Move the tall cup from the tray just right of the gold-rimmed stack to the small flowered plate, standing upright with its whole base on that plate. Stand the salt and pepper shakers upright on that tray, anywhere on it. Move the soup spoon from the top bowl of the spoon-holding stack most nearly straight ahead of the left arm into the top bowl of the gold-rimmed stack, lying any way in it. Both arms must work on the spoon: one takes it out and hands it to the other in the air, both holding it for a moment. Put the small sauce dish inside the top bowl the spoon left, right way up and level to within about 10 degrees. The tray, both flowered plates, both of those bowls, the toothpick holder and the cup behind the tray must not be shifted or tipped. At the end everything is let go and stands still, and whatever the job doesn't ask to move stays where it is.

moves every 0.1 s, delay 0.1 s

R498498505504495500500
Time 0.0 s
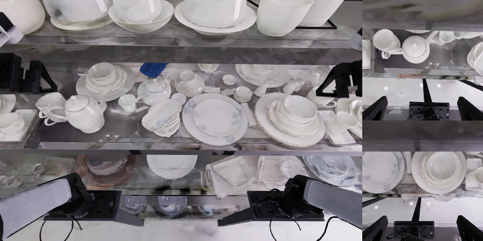C554 R592564324500590544600500499095 L414565323500590544600499502095

R496496510508491500500
R508504508512494499500
R521512505515499499500
R521511503513500499500
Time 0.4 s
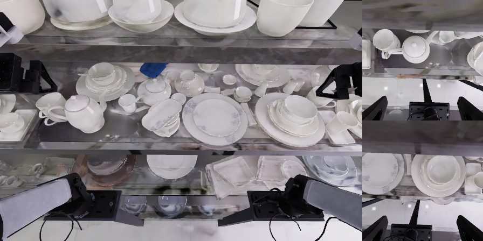C554 R594566325500588548600499501095 L414565323500590544600499502095

R523510507513501498500
R525511511513503497500
R532517509512507498500
R535518510512508497500
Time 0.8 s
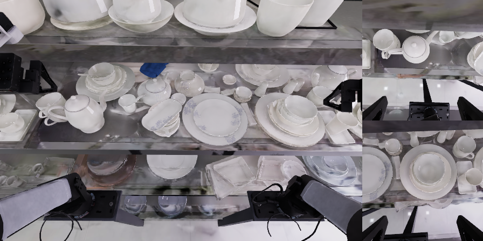C554 R603573323506584554600498492095 L414565323500590544600499502095

R536516513512508497500
R531514514512506497500
R532513515512506496500
R534514516512507496500
